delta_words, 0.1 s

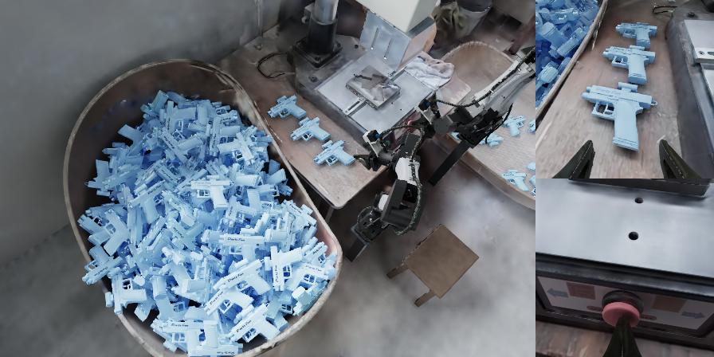R 606 1258 899, -59 64 49, 61 -3 79, 0. L 355 1203 732, -67 49 55, 64 1 77, 62. Camera 1319, 0 89 46, 100 0 0

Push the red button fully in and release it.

R left 4 down 6 near 1 tipnear 1 ccw 1 L right 0 tipaway 0 open 1
